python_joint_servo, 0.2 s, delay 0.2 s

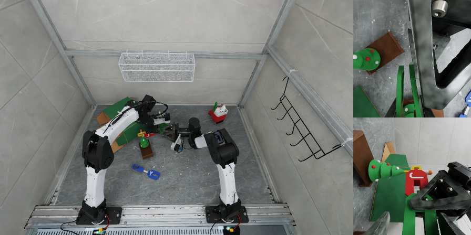R joints 21 125 64 59 -69 -93, 388 11 138, 0 100 -1, -1 1 100, 61. L joints -27 121 115 -68 18 48, 396 45 143, 8 -39 -92, -98 -22 1, 25. Camera -124 -42 876, 65 -2 -76, -1 -100 2
right.servo_j([0.360, 2.173, 1.109, 1.028, -1.211, -1.623])
right.gripper.move(0.061)
left.servo_j([-0.469, 2.120, 2.000, -1.183, 0.315, 0.841])
left.gripper.move(0.025)

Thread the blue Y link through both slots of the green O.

right.servo_j([0.327, 2.015, 0.814, 1.177, -1.004, -1.558])
right.gripper.move(0.062)
left.servo_j([-0.473, 2.115, 1.995, -1.171, 0.314, 0.843])
left.gripper.move(0.013)
